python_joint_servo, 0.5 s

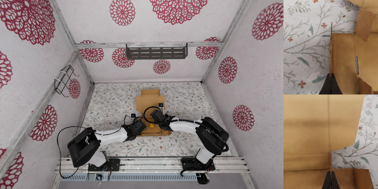R joints 47 97 50 -12 33 38, 327 -88 65, 71 -4 -70, -2 -100 3, 2. L joints -53 85 39 -20 -27 -48, 239 111 42, 59 -1 -81, 0 -100 1, 2. Camera -126 41 891, 63 1 -78, -1 -100 -2
right.servo_j([0.822, 1.692, 0.881, -0.206, 0.571, 0.671])
right.gripper.move(0.002)
left.servo_j([-0.925, 1.491, 0.673, -0.342, -0.476, -0.842])
left.gripper.move(0.002)

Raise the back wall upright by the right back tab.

right.servo_j([0.869, 1.670, 0.760, -0.024, 0.670, 0.647])
right.gripper.move(0.000)
left.gripper.move(0.000)
